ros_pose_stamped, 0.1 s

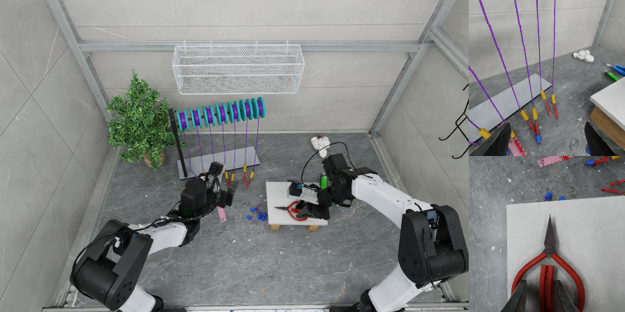R 297 -147 103, 3 59 -81, 99 -11 -4, 27. L 385 92 162, 82 -51 -26, -53 -85 1, 79. Camera -120 71 895, 64 -1 -77, -1 -100 0
right_pose: {position: {x: 0.2967, y: -0.1468, z: 0.1026}, orientation: {x: -0.714, y: -0.627, z: -0.218, w: 0.221}}
right_gripper: {position: 0.0272}
left_pose: {position: {x: 0.3852, y: 0.0917, z: 0.1621}, orientation: {x: 0.762, y: -0.216, z: 0.586, w: 0.170}}
left_gripper: {position: 0.0786}

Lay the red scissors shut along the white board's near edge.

right_pose: {position: {x: 0.3048, y: -0.1424, z: 0.1502}, orientation: {x: -0.705, y: -0.632, z: -0.239, w: 0.218}}
right_gripper: {position: 0.0568}
left_pose: {position: {x: 0.3852, y: 0.0917, z: 0.1621}, orientation: {x: 0.762, y: -0.215, z: 0.587, w: 0.170}}
left_gripper: {position: 0.0800}
